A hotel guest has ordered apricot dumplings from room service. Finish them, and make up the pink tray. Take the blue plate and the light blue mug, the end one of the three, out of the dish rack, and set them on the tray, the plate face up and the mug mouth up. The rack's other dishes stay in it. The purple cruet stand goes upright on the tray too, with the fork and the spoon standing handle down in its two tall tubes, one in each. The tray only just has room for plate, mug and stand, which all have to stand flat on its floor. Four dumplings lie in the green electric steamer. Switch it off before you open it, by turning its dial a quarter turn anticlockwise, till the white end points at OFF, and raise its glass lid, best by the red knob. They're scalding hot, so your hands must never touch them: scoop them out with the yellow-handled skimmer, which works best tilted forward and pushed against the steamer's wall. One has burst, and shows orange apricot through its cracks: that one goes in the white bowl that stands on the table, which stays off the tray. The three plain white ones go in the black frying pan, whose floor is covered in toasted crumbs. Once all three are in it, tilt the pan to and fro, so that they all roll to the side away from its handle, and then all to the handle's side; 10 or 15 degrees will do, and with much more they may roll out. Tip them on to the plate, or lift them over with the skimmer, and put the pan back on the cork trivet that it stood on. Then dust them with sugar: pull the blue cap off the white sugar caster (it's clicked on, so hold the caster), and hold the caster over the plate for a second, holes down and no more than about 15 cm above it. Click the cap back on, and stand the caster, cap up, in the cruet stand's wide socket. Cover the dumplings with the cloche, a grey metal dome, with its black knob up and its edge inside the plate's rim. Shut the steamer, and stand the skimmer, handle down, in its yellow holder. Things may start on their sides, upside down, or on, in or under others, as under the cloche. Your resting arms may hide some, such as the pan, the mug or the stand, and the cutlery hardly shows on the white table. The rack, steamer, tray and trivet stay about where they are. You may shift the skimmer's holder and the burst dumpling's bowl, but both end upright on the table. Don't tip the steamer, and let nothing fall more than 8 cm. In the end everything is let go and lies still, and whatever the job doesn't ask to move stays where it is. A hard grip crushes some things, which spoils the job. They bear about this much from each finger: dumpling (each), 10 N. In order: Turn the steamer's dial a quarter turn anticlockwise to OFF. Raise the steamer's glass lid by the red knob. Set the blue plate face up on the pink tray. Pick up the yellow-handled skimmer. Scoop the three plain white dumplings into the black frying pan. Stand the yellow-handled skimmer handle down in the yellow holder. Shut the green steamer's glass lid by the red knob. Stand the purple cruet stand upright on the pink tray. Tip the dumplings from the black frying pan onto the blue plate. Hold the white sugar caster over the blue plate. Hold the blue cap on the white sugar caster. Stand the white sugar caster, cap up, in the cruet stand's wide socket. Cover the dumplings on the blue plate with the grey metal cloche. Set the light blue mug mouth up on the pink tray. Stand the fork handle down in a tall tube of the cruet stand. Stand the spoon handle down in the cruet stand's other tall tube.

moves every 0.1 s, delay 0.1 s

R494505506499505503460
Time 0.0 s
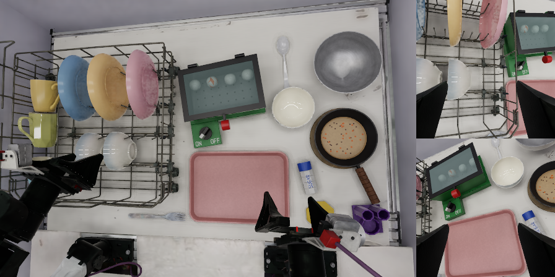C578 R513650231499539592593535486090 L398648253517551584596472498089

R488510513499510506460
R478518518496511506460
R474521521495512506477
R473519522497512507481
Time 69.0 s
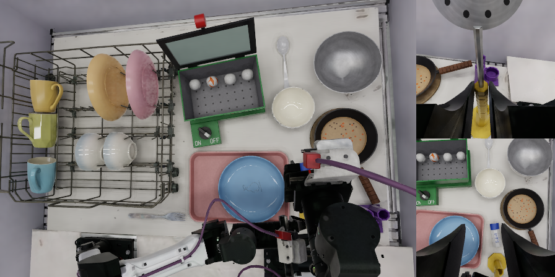C578 R519635249493558581600500508046 L532675209600500510510491401016

L466463509493498487490
L464466508493498487490
L455473507491498489490
L465471507493499490490
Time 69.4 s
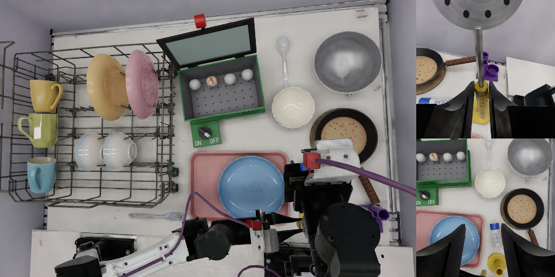C578 R519635249493558581600500508046 L521672212599497514513483402016

L466466509492498488490
L464466510491498487490
L460474511490498488490
L458473517488497488490
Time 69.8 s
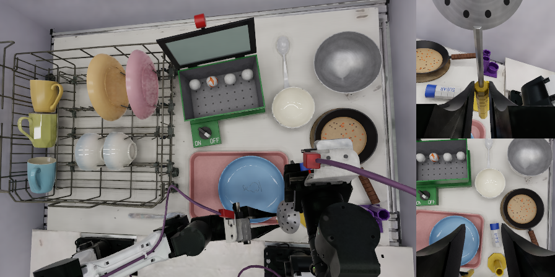C578 R519635249493558581600500508046 L508670216598494519516472405016

L459470520486496486490
L466471516488497487490
L468471519486497486490
L470473523484496486490
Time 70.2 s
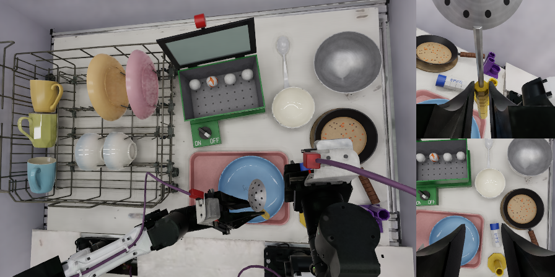C578 R519635249493558581600500508046 L497666223596490526520459411016

L474477520486497488490
R493498504501501508518 L475477526485496487490
R486495508502503515518 L477475527484496486490
R486495508503503516513 L482477522486497487490
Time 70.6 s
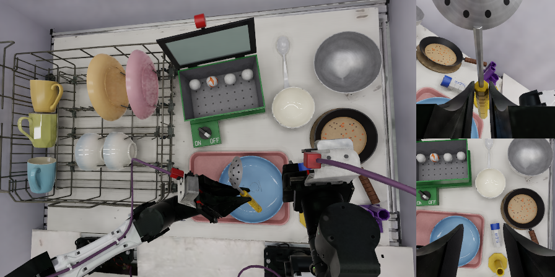C578 R519635249492558581600503508057 L491664231593487533521445419016

R481495511503504519500 L480477527485495487490
R477497513503504521500 L479476529483495486490
R479499512502503519500 L481477524486495488490
R476499513502502521500 L479475529485494487490
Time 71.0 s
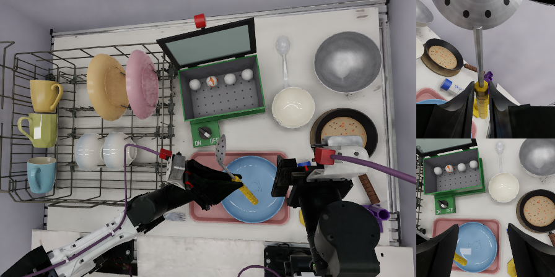C578 R515634251488554583598518503064 L486662240590486541521431430016

R474497514503502523500 L479474531484494486490
R477497512502502519500 L483476527486495488490
R475497512503502521500 L481476533484493488490
R473494513503502522500 L481474536483493487490
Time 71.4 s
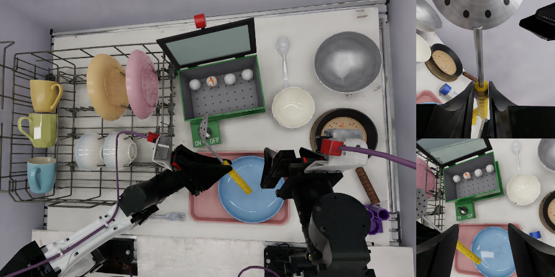C578 R509634255481550585593537499064 L479660249586486550519419445016

R477497511503502519500 L485473531486493488490
R476494511503502521500 L482472535485492487490
R475493512504502523500 L481474536483492487490
R478493509504502520500 L484476530485493489490
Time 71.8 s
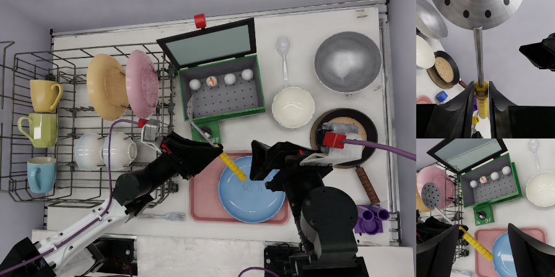C578 R503635259476545586584553496064 L475657259581487557514410460016

R476492509504502521500 L481475535484492488490
R475488510506503523500 L480476537482492488490
R479488508506502520500 L483476531486493489490
R479489509505503521500 L480476535485492489490
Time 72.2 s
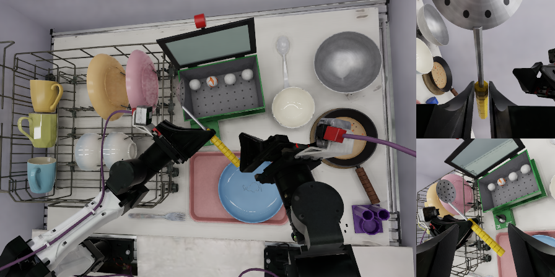C578 R497636261471540587574567494064 L471655267576490564510404474016

R478487510505503523500 L480478535483492488490
R481488508505502519500 L484480530485493490490
R480489509505503521500 L481479534484492489490
R479488510506504523500 L480482536481491489490
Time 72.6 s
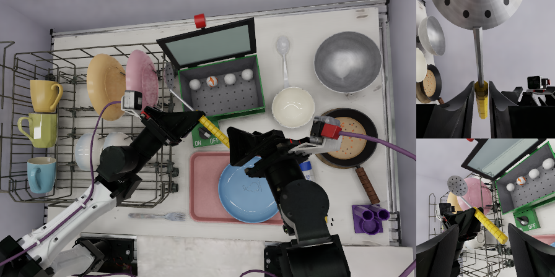C578 R491635264466532588559580493064 L465651278570495571502400491016

R482489508505503520500 L483485531484493490490
R482490508505504519500 L481480533488492490490
R485487509505504519500 L483480531491493492490
R484491508505504518500 L484478531493493492490
